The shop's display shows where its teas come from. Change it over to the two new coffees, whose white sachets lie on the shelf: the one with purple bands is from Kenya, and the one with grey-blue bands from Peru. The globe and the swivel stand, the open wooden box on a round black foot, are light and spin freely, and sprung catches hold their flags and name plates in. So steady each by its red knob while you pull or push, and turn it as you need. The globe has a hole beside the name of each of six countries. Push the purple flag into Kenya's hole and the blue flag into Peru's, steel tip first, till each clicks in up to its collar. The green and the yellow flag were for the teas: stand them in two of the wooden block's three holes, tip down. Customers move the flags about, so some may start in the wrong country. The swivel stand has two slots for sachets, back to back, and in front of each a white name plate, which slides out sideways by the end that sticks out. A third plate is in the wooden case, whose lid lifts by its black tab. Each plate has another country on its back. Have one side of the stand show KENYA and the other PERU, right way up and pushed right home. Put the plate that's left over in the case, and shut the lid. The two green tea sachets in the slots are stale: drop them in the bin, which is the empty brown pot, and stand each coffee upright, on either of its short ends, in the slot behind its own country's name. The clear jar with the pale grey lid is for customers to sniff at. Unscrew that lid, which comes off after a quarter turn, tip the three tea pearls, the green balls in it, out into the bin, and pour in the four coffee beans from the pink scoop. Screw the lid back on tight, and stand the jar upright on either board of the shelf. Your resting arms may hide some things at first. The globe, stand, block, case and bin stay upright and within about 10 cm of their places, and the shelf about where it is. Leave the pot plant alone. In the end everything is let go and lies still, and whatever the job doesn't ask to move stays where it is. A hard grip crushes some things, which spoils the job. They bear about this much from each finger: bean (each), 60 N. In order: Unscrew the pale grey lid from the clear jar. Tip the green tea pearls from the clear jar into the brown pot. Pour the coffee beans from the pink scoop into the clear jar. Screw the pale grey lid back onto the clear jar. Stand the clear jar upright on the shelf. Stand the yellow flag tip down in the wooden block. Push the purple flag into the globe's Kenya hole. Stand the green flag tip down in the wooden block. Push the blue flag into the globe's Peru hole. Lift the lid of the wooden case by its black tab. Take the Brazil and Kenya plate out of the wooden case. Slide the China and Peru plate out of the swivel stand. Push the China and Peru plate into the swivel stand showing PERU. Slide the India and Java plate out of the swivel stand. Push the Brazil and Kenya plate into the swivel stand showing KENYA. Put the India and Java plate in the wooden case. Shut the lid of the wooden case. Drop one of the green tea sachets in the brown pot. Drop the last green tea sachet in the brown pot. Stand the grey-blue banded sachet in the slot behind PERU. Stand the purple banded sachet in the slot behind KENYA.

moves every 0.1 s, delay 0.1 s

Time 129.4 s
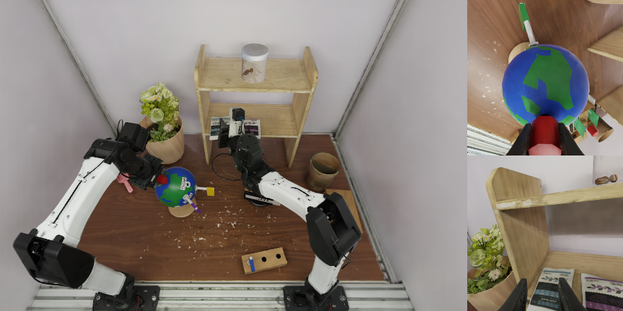C550 R495635402466492594592514535031 L441664360525593528545463582028

R485530480501471503500
R485527477501470503500
R485528473501470503500
R485530471500470502500
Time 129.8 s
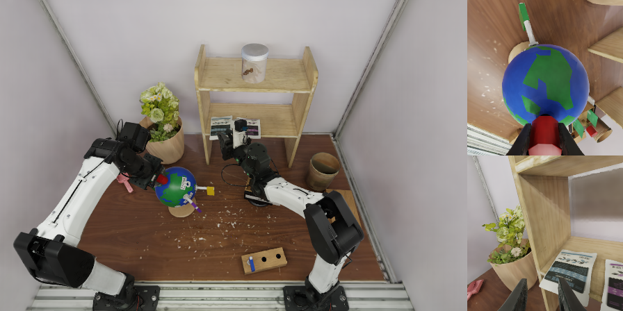C550 R492646398443494582580517558031 L441664360525593528544463582028

R485534467500471501500
R486537465499471500500
R487540461499472499500
R489540459499473498500
